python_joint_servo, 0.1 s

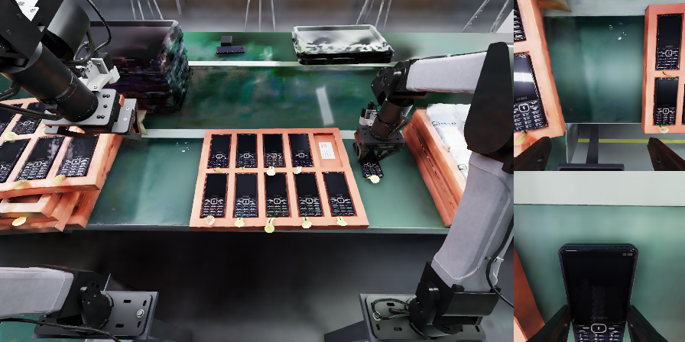R joints 0 119 88 -58 1 -2, 389 -309 20, -1 0 -100, 2 -100 0, 54. L joints -8 75 81 -76 -2 -8, 270 279 218, 32 0 -95, -1 -100 0, 91. Camera -64 0 537, 61 1 -79, 1 -100 0
right.servo_j([-0.004, 2.083, 1.535, -1.017, 0.012, -0.029])
right.gripper.move(0.054)
left.servo_j([-0.146, 1.315, 1.407, -1.331, -0.031, -0.133])
left.gripper.move(0.091)

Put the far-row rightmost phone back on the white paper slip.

right.servo_j([-0.003, 2.019, 1.545, -1.036, 0.011, -0.028])
right.gripper.move(0.043)
left.gripper.move(0.092)
